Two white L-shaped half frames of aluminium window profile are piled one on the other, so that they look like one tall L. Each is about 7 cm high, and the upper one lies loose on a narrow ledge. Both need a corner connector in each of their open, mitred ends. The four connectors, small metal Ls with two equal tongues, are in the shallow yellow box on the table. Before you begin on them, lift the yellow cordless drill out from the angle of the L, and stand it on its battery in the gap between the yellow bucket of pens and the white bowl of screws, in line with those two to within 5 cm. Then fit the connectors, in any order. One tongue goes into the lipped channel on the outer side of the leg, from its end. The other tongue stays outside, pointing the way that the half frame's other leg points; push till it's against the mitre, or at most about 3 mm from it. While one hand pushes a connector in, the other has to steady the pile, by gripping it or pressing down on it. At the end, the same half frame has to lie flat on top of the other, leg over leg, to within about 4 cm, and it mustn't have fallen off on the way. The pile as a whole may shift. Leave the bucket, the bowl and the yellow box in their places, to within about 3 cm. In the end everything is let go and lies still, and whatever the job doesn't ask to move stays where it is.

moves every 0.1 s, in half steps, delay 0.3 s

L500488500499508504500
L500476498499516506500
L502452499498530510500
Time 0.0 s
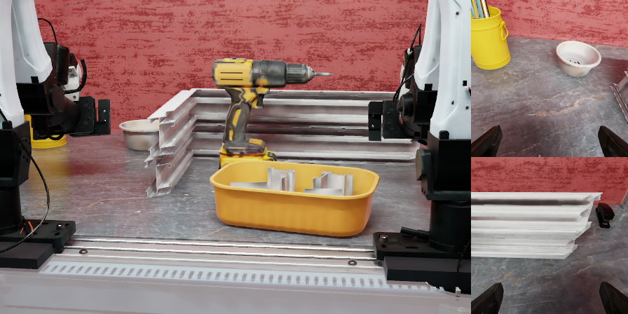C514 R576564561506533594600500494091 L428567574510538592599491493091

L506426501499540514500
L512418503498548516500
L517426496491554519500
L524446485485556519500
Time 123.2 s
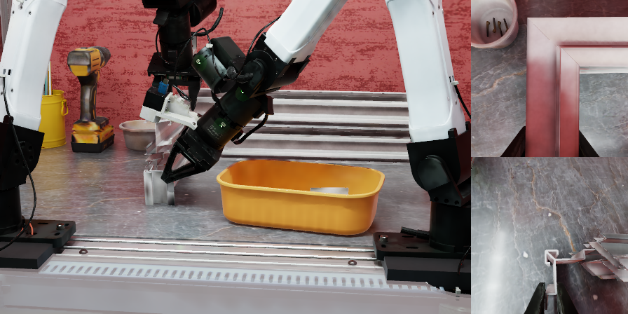C514 R473576518431571516511488599009 L475559579503590544599503488037

R496500493487498503492 L503504513
R495500495487498503492 L503504513
R495498497487498503492 L503504511
R496498499489498503492 L503504511
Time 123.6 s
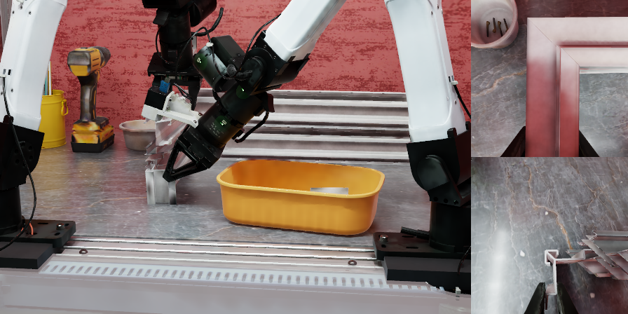C514 R473576519432571515512491599009 L475559579503590544599503488037

R496496501489498503492 L503504511
R495496503489498503492 L503504513
R494496507491498504492 L503504513
R495496505491498504492 L503504511
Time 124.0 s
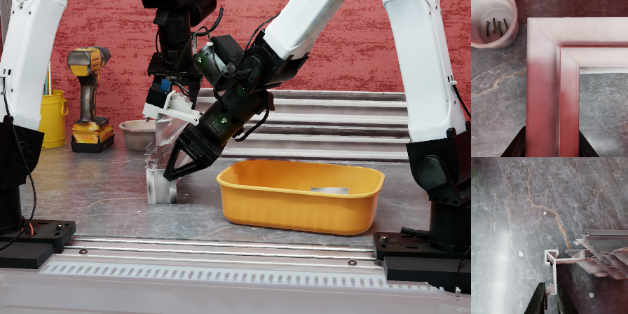C514 R473576520432572513513494599009 L475559579503590544599503488037

R494496507495498505492 L503504511
R495496511 L503504511
R494496515 L503504513
R494496515 L503504513
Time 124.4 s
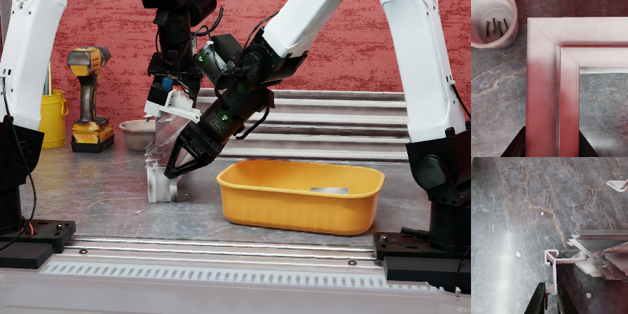C514 R473575522431572510513498599009 L475559579503590544599503488037

R493498513 L503504511
R493498513 L503504511
R493498513 L503504513
R493498513 L503504513
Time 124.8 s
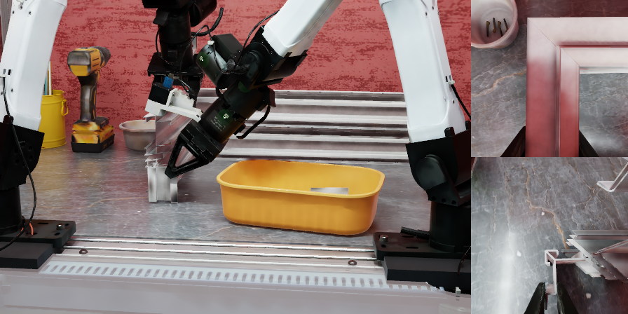C514 R474575522431572508511500599009 L475559579503590544599503488037

R493498513 L503504511
R493498513 L503504511
R493496513 L503504513
R493496511 L503504511
R491496510 L503502511
R491496510 L503502513
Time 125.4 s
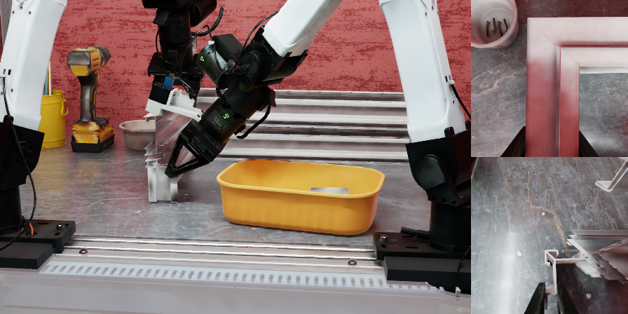C514 R474575522431572507511501599009 L475559579503590544599503488037

R491496510 L503504511
R493496511 L503504511
R492498506 L503504513
R491498502 L503504511
R490498498 L503504511
R489498495 L503504513
R489498495 L503504513
R490498500503504503492 L503504511
R490498506503506503492 L503502511
R491498510503506503492 L503504511
R492496515503506503492 L503504511
R491496519505506503492 L503504511
R491496519505504503492 L503504511
R490496522505504503492 L503504513
R490496522505504503492 L503504513
R491496520505504503492 L503504511
R491496520505506503492 L503504511
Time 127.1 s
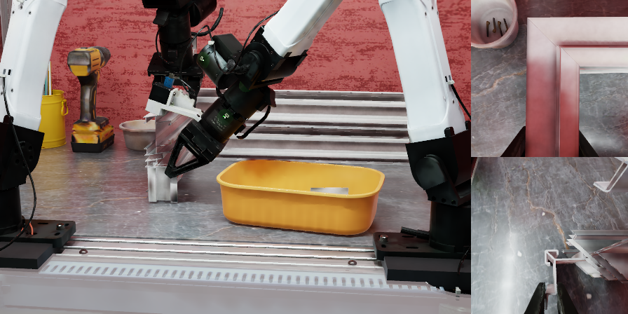C514 R474575522431572507511501599009 L475559579503590544599503488037

R491496520505506503492 L503504511
R491496520505506503492 L503504511
R491496520505506503492 L503504511
R491496520505506503492 L503504511
R491496520505506503492 L503504511
R491496520505506503492 L503504511
R491496520507506504492 L503504511
R491496520507506504492 L503504511
R491496520507506504492 L503504511
R491496520507506504492 L503504511
